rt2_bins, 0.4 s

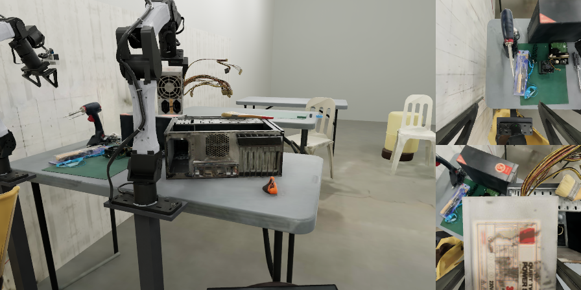R 327 -214 366, 48 25 -84, 45 -89 -1, 88. L 270 354 328, 48 0 -88, -1 -100 -1, 92. Camera -613 -773 393, 90 35 -26, 37 -93 0

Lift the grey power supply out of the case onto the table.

0 86 178 115 126 129 115 119 128 128 128 128 128 128 0
